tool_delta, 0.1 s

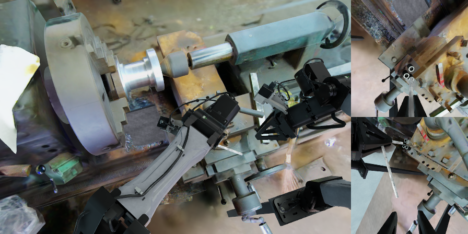R 241 615 230, -68 71 -16, 45 59 67, 29. L 58 659 231, -4 95 30, 35 -26 90, 7. Camera 893, 0 91 41, 100 0 0

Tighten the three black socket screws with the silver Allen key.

R500500500500500500501 L501495502501500502493
